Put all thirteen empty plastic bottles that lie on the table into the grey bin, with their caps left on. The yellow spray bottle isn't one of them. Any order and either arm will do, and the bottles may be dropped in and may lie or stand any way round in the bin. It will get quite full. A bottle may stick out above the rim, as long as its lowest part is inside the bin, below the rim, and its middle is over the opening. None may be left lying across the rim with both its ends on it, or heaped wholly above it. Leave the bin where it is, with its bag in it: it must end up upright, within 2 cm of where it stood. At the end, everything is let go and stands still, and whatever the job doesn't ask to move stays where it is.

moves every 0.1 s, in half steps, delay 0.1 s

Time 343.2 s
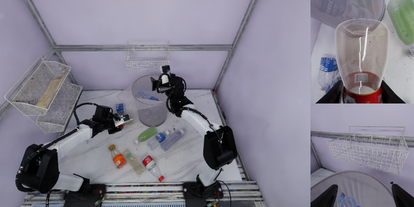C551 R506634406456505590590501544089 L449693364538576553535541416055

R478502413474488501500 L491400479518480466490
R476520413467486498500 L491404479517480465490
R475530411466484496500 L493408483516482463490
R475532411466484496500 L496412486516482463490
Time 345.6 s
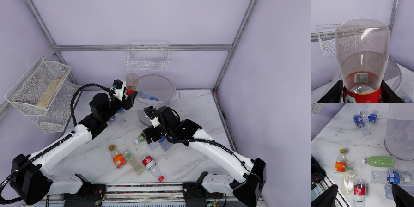C551 R495665336444575535572523565089 L473631377552505585585502448055

R516596427461492466500 L495440496517498486490
R521592426460492464500 L494446494517498489490
R524590424461492463500 L494450494516500492490
R532588421460494462500 L496452493514500493490
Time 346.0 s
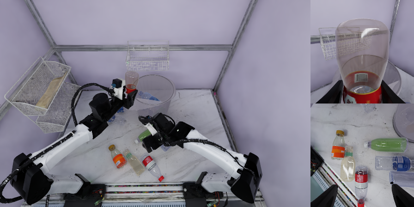C551 R496677327454586521572523565089 L473629377551502586586500449055

R535586419460494462500 L496456493514500493490
R532576426464496464500 L496460493513500494490
R532568433465496466500 L496468493509500496490
R529558440469498468500 L497478495506500498490
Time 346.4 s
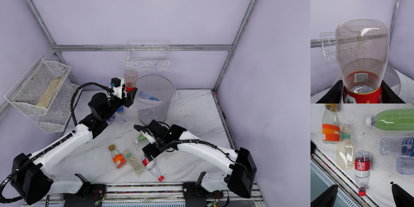C551 R499687318467594507573521565089 L473626377551497586586500449055

R529550447471498471500 L497486495
R526538456476498475500 L497492495
R527534461478498478500 L497498495
R525532462481498479500 L498498497
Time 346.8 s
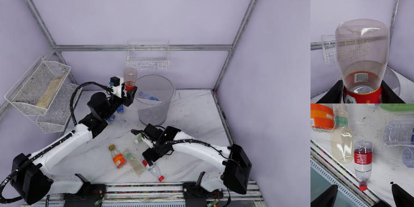C551 R500692313475597499574520564089 L472624377551495586586500449055

R525532462481498479500 L498500497
R527532461481498479500
R526532463481500479500 L500506500
R526530463481500479500 L500506500
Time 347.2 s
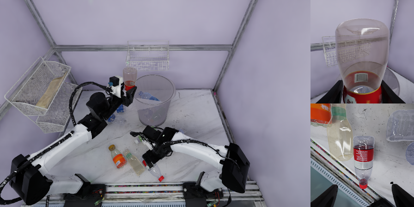C551 R501694311479598496574519565089 L472623376551494586586500449055

R526530463482498481500 L500506500
R524524467483498482500 L500506500
R524520472484500484500 L500506500
R521516477486500486500 L500506500
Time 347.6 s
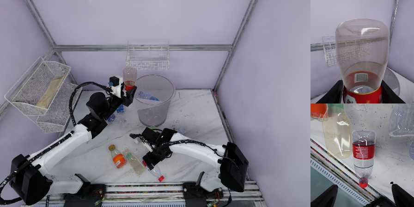C551 R502696309482598493574518565089 L472623376551494586586500449055

R521516477487500484500 L498506501
R521516477488500486500 L501506502
R521516477488500486500 L501506502
R518512481489500488500 L501506502
R514510486492500491500 L499506503
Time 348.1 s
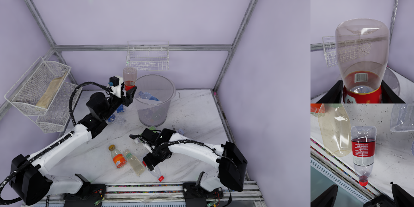C551 R503697307485598490575518564089 L472623376551494586586501449055

R509504492494500494500 L500504500
R504502495
hold
hold
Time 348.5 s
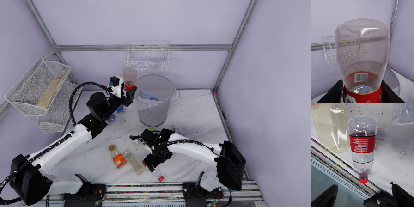C551 R505698306488598487575518563089 L472623376551495586586501449055

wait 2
R496524501 L516504513
R493550497 L531504525500504500490
R492572496501498497500 L551508541
R484578498 L567508554502508499490
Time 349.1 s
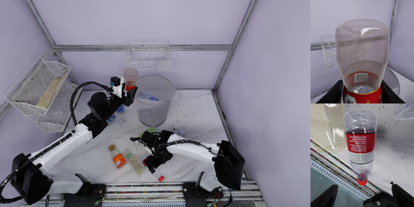C551 R506703305491598485576517563089 L474624378551496586586501449055

R478574503503498505500 L574508554503508498490
R476572504506500508500 L573504552505508497490
R474556505506500508500 L573500548507508496490
R474542505506500508500 L573500548508508494490
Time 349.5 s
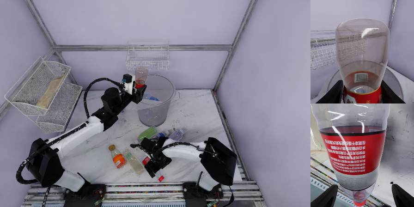C551 R506716303493598484575516564089 L485629386555499584584500445055

R475522509507502510500 L573508545508508494490
R481512511506502508500 L574516542507508496490
R487506509504502507500 L561524534507506496490
R490504507 L548526526507504496490
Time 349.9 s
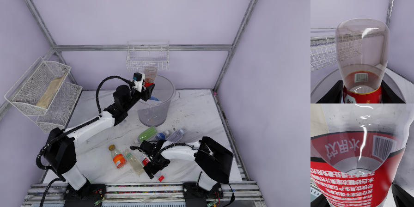C551 R504720303491598485575517564089 L495633392558499582582500442055

R493504504504500502460 L530512516508502494540
R495502503503500501460 L517496511508502494540
R496500505503500501460 L508484504508502494533
R494498506503500501460 L506484501507502496500
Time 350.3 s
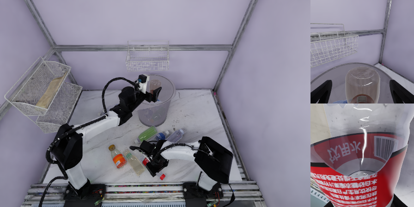C551 R503720303490598486575517564054 L499637394559498581581501441093

R494482509504500502460 L496478491505500497500
R491466511503500505460 L487470477
R490436514504500507460 L473472453501504509495
R489410517504500507490 L461478430497508521495
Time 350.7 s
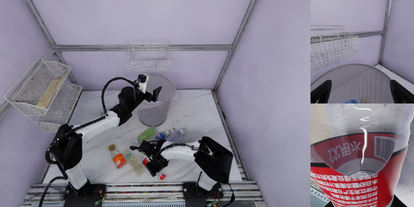C551 R503719303491598485575517564053 L498635393559497581581501441092

R494396523509502511490 L456494416493512536500
R501398526511502512490 L461516416489514545500
R511408531514504514490 L466544420485518553500
R513414537517504515490 L468570423481518561500
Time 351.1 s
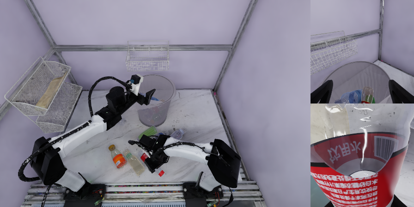C551 R501706305485598488575519564053 L491627380562503579578512438089

R509416547523504521490 L468582423480520564500
R503416555528506524490 L462584422480522564500
R503416563532506527490 L461582420483522562500
R501416567534508530490 L458580420485524560500
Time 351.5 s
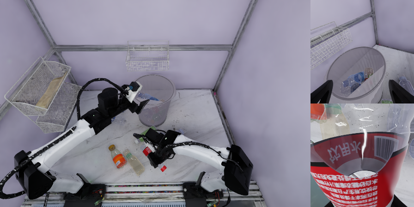C551 R504696310476597496576521562053 L485632368564524573567528432089

R499414570537508531490 L458580420488524561500
R497412574540508531490 L460582418488526561500
R496410577543508532490 L462584417489528560500
R494406581545510532490 L466586417490530557500
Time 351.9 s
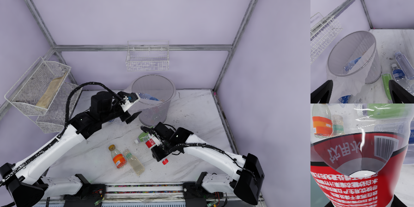C551 R506687317466594509577522560053 L478638357562542566551543425089

R496402584548510533490 L473590417491534554500
R497398586551512533490 L479594418491536554500
R498396588551512533490 L488600424488536554500
R501394588552514531490 L493604428489536553500
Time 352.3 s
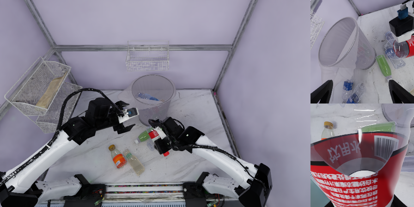C551 R508678326457586526578522559053 L474647346558558557527553419089

R504394589552514528490 L496606433489534553500
R507390589552516528490 L491608436489534553500
R509384590554516527490 L490602442488532551500
R512378590555516526490 L489604445486532550500
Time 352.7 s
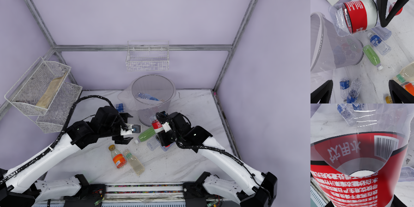C551 R510670336452577542581520556053 L474659336553572545499554416089

R517374590557518524490 L492608445482532553500
R519370590557518524490 L491614443479532552500
R522366591559518523490 L488614443478532553500
R525362592558518522490 L485612441477532552500
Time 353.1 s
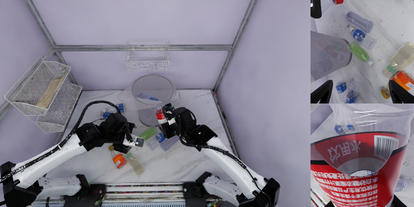C551 R514663346452567557584517552053 L475670328544584533474547416089

R527360588559518521490 L485608441476532550500
R532358587559518521490 L482608440474532551500
R533362586559520516490 L480602444474530548500
R537362584558520514490 L478594445474530548500
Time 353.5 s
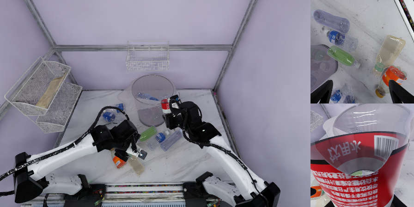C551 R519653356454554571587514547053 L476683321530593520451533419089

R535362582558518514490 L475576454478526543500
R540362579558518514490 L473558463481524539500
R543362575558518512490 L474542472483520535500
R541362569558518512490 L476532475483520533500
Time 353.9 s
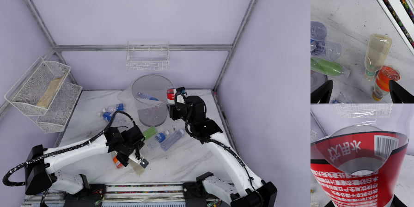C551 R524646367460542581591510540053 L476692316517598510436519425089

R539360563557516510490 L480528477486518529500
R540362557556516508490 L479528476487516528500
R530374542549512508490 L477524477488510525500
R529380536548512507490 L478524478488508522500
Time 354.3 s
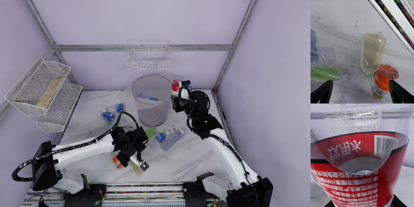C551 R529639376465530589593506535053 L476695314510599506429511430089

R528384532545512506490 L478522481488506522500
R532388529543512507490 L478522481488506522500
R532390527542512506490 L479522480489506519500
R529392522540510507490 L479522480489504519500
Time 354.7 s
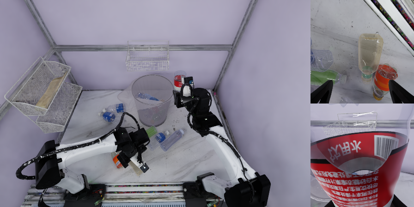C551 R532634380467523592594504532053 L476696313507600504426508433089

R525394519539510505490 L479522480491504518500
R523398516539510505490 L478524481489502519500
R519402511537508504490 L478522481491502518500
R524404511537508504490 L476520482491500518500
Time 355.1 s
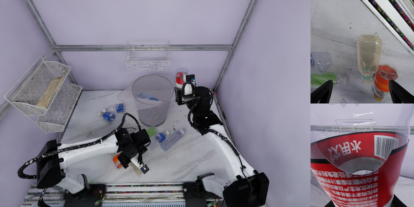C551 R533632383469519593595503531053 L476697313506600504425507434089

R527404511537510504490 L476518482489500517500
R524408511534510504490 L476518485489500517500
R519412507532508505490 L476518485489500517500
R518414505529508504490 L479516487491500516500
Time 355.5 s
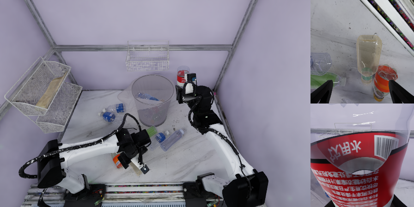C551 R535630384470516594595502530053 L476697312504600503425505434089

R518414502529508504490 L483508489494500509500
R517414501529508504490 L490502492496500505500
R517416501529508504490 L495498496
R517416501529508504490
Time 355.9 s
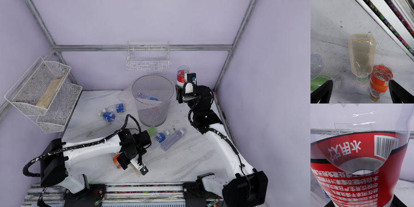C551 R535630385471515594596502529053 L473699311499600500425499434089

R517422501527506504490
R512440499521504503490
R507462496514502503490
R501482494508500502490
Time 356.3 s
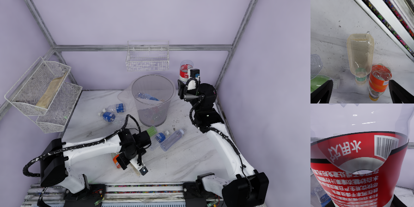C551 R537621385473505596596501527053 L473699311498600500425498434089

R499492496
R499498496
R498504497
R499508498
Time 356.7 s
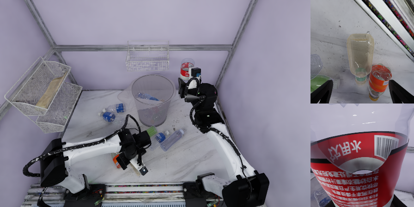C551 R537618385474501596596500526053 L473699311498600500425498434089

R497510499
R497510499
R497510499
R498510501
R498512501
R498512501
R498510501
R500504500
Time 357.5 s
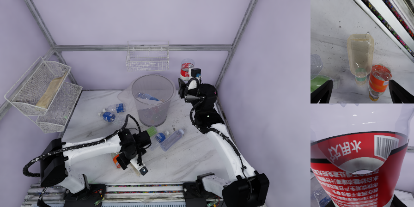C551 R537619385474502596596500526053 L473699311498600500425498434089

hold
hold
R480506506500496500490 L499518503
R463508513500490500490 L498536504
R441514520500486500490 L493562504499500503500
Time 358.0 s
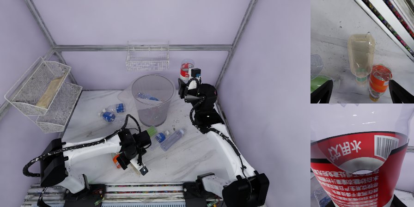C551 R536619385473502596596500527053 L474699311499600500425499434089

R424518527500484500490 L488584503497500507500
R415518528500482500490 L488594503497500507500
R416508525503482501490 L489600502497500507500
R418496521507484503490 L492582503
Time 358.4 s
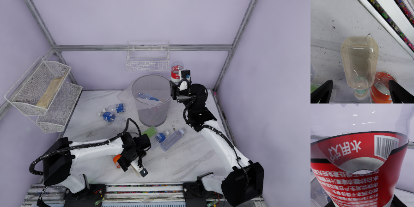C551 R525626387464506593593501536053 L473709311498600499424498435089

R418488518509484503490 L495566503
R418488514511484505490 L495546503
R421492514511484505490 L491534501
R430508513509488503490 L486528500
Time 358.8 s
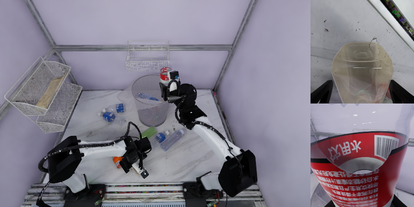C551 R512630389456507589590501545053 L474716311500600500424500435089

R436520512509488503490 L484526498497498507500
R458528509509492503490 L481524496497498509460
R476540507508496504490 L478524496497498509460
R487532506504498502540 L479522494497498509460
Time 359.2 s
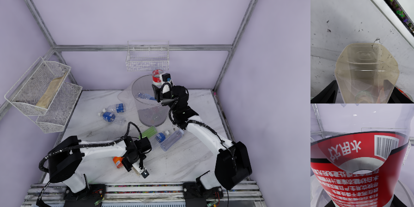C551 R504634390450505587587501550053 L474717312501600500424501435063

R487516506504500502540 L481518496497500507460
R489494502507500503534 L484502498497500507460
R493494500 L488486501499500506460
R502490489 L488456501499498506460
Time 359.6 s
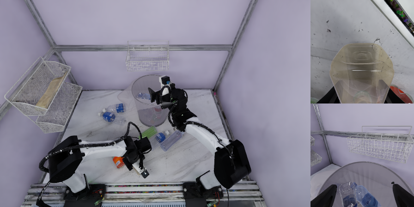C551 R503636390450503586587501550092 L474717312501600500424501435054

R512482475 L491430501
R521480462494502502500 L501408509506492494490
R529478454487504502500 L504400514511484483490
R534498453473508503500 L505402518512476475490
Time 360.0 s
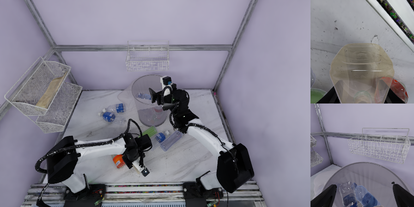C551 R505633386450502587587501550093 L475709313501600500425501434054

R535524455462510504500 L509406525515468468490
R539546457452512503500 L519410533516464463490
R539556455447514504500 L525410538517462460490
R543560452443518504500 L534408547517460457490
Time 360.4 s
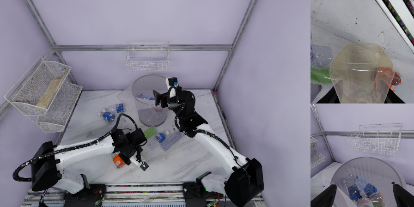C551 R511633378453512587588509546093 L475698316513599508434515426054

R546560450441520506500 L539402555519460453490
R546560450442522507500 L542398559520460451490
R547562447442522507500 L540396560522460450490
R548568446441524506500 L537392562522460447490
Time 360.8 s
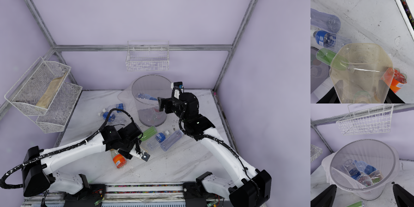C551 R517641371459534585591522535093 L477688322527595519452530417054

R549572448441526506500 L536388565524460446490
R549574448443528504500 L531382568523460444490
R551578450445530503500 L530376571523460444490
R549580455445532501500 L526374572524460443490
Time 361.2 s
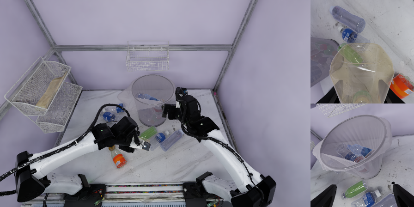C551 R523651363466555577593531519093 L480678329539587531474542413054

R548580461445534501500 L523370571524462443490
R543584467447536499500 L518368570523462441490
R540592473447536499500 L514362572523462441490
R536598478447536497500 L510358570522462440490
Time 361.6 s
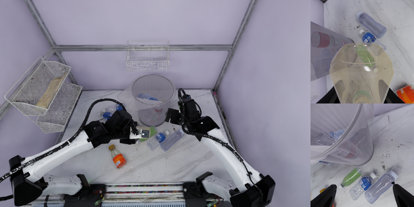C551 R528662358475572565594534497093 L481667337548577543498550413054

R536598481447536497500 L509354568524462438490
R532598483446536495500 L504352567523462437490
R531596484448536494500 L499350568523462437490
R526588485451536494500 L495348568523462434490
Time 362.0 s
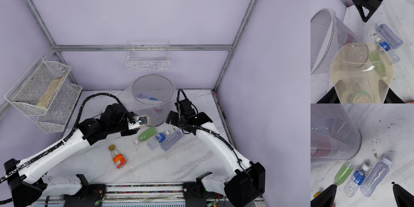C551 R532676357486586550592530474093 L481657346553565554522551417054

R524578486455534497500 L492344568522464432490
R521564488457534497500 L489344567524466431490
R516540487468524499500 L494364549523474444490
R513536487468524499500 L495364547522476442490
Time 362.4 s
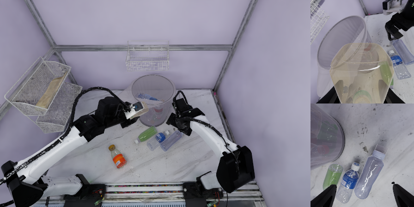C551 R535688357494594533587522455093 L479646355555552565546546424054

R512530485468524499500 L493364548522476440490
R512530485463528498500 L486354558522472432490
R512530482463528498500 L483354562521472431490
R513526477463528498500 L486358558521474431490
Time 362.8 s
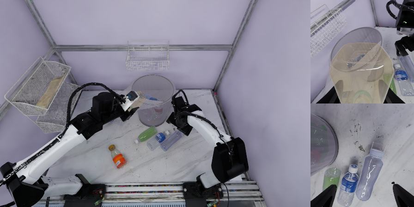C551 R535691358496597524581517444093 L477637362555539573564537432054

R512520475470520498500 L490378543520482443490
R511520473470518498500 L490386535521484448490
R511520473472516497500 L489388531520486451490
R511520476472516497500 L488388532520486451490
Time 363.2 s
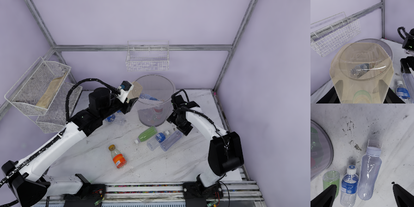C551 R536693358496599516575513436093 L475630368554528579576524439054

R511522476472516497500 L488390529521488452490
R511520476473514496500 L488396522522490457490
R511518476475512495500 L489400519521492462490
R511516476476510497500 L491404516520492465490
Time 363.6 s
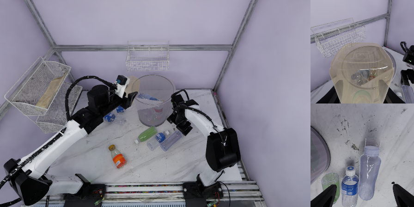C551 R536695358497599511571510431093 L474626372553521582582513444054

R511514476478510496500 L492408513519494468490
R511516476478510496500 L491410511521494467490
R511520476478510496500 L489410512520492465490
R511520476478510496500 L489412509519494468490
